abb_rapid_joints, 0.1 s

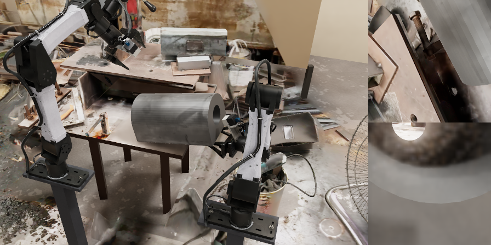R joints -1 119 30 60 -75 -34, 316 -152 47, 24 96 -12, 97 -23 10, 83. L joints -14 90 105 -74 23 104, 336 162 313, 39 -50 -78, -70 40 -60, 92. Camera -707 -382 845, 77 27 -57, 33 -95 0
T_ROB_R: MoveAbsJ [-0.8,119.5,29.5,60.4,-74.9,-33.9], vmax, fine, tool0;
T_ROB_R: g_MoveTo 82.6;
T_ROB_L: MoveAbsJ [-13.5,89.5,105.3,-73.8,23.4,104.4], vmax, fine, tool0;
T_ROB_L: g_MoveTo 91.7;

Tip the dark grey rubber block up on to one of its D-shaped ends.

T_ROB_R: MoveAbsJ [0.3,112.2,26.6,55.2,-73.2,-32.6], vmax, fine, tool0;
T_ROB_R: g_MoveTo 82.2;
